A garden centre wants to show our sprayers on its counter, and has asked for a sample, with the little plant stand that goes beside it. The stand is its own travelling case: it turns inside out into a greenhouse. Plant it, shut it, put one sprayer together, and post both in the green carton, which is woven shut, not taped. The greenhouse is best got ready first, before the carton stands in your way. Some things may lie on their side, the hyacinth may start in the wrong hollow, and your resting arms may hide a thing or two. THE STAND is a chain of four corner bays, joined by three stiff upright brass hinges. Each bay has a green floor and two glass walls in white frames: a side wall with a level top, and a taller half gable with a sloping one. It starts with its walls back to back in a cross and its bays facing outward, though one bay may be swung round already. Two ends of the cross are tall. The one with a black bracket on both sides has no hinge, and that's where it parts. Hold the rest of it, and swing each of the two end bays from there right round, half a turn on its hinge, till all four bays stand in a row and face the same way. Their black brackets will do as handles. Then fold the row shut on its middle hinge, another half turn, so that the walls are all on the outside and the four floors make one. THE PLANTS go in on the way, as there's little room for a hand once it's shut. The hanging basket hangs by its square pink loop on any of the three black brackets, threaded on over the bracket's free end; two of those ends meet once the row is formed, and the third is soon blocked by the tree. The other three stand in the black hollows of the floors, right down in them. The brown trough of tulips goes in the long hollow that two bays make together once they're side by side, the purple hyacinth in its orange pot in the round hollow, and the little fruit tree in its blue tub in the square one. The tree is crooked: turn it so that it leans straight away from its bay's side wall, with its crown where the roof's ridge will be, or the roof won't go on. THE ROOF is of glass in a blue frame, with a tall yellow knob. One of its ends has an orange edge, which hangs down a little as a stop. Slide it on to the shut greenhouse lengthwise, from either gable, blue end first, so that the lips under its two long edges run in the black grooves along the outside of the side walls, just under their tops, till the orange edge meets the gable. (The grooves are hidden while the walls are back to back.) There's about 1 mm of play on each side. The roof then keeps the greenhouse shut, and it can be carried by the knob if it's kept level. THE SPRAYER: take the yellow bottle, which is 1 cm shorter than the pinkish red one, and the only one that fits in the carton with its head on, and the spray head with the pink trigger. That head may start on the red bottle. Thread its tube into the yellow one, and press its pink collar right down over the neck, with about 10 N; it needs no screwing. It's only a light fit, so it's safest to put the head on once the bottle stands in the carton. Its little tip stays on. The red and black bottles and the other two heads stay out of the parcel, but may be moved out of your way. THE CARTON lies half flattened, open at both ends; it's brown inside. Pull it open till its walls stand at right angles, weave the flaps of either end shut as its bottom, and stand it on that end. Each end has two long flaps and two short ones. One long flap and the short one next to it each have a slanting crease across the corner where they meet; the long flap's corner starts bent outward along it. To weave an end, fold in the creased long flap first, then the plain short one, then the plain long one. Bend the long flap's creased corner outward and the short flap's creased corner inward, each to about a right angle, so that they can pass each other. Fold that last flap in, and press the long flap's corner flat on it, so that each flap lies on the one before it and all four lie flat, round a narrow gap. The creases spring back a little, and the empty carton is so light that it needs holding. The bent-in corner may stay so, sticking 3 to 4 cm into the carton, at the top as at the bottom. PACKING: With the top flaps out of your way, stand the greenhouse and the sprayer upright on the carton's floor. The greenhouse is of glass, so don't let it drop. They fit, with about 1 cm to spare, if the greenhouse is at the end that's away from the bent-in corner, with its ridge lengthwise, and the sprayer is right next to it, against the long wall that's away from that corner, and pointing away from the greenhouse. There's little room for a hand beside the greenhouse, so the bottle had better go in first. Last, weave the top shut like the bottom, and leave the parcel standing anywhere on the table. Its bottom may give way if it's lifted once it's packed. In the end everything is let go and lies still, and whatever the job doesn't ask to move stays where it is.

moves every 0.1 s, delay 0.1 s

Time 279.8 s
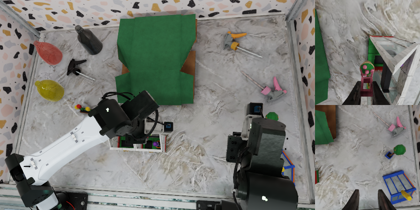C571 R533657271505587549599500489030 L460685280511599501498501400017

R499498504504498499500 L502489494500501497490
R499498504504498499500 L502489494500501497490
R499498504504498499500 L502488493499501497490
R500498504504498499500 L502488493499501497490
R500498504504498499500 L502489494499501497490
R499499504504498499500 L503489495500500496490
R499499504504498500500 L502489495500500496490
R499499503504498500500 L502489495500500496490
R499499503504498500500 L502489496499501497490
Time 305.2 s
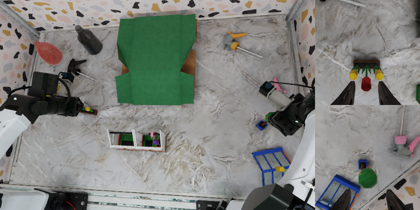C571 R564680288485598516573500568055 L392687307505596528598500482034

L501511500
L501511500
L500511500
L500511500
L501511500
L501511500
L501511500
L501511500
L501511500
L501509500
L500504500
hold
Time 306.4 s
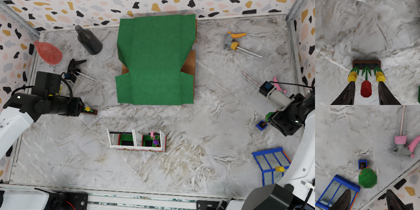C571 R564680288485598516573500568055 L392690307504597525598500482034

hold
hold
L501499500501500500466
L501499500501500500466
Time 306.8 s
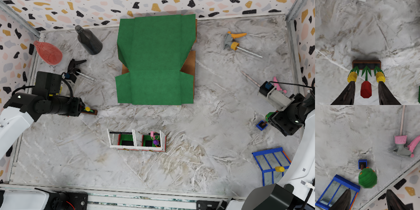C571 R564680288485598516573500568055 L392690307504597525598500482014

L500499500501500500486
L501499500501500500488
L501499500501500500487
L501499500501500500487
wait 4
L499488499
L499476499
L497461493
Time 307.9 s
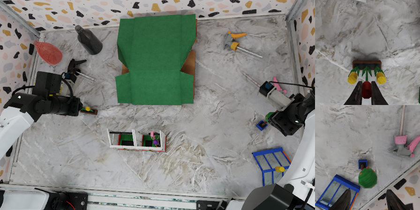C571 R564680288485598516573500568055 L391690307504597525598501482014

L496447488
L500438474
L504436460500499500490
L514444448
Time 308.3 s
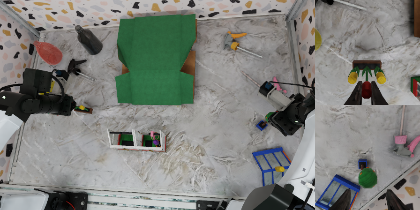C571 R564680288485598516573500568055 L391675303504596528598501482014

L524451442497497500490
L528465445496496499490
L526473452496494500490
L523478458497492500490
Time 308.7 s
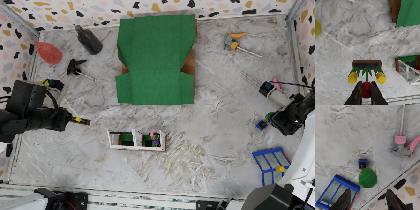C571 R564680288485598516573500568055 L400663287505596527598500480014

L513484472498492500490
L514484473499492500490
L518484473500492500490
L526482469501493500490
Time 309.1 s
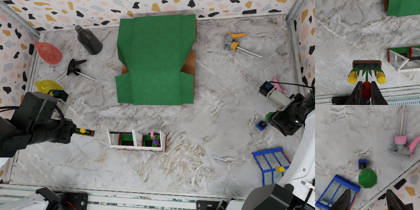C571 R564680288485598516573500568055 L406661278503597525599501484014

L530483467501493499490
L528484469501491499490
L528486471501491499490
L530490475501490500490
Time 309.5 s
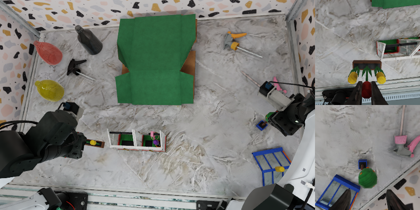C571 R564680288485598516573500568055 L418658268504597526599500484014

L532495479500490501490
L533499482499490502490
L534503492500491502490
L533505502500492501490
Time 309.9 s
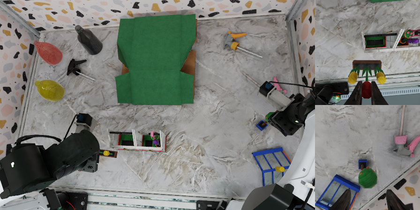C571 R564680288485598516573500568055 L429658261504597525599500487014

L525504507501493501490
L514502516501494501490
L506498520502496500490
L501496523502497500490
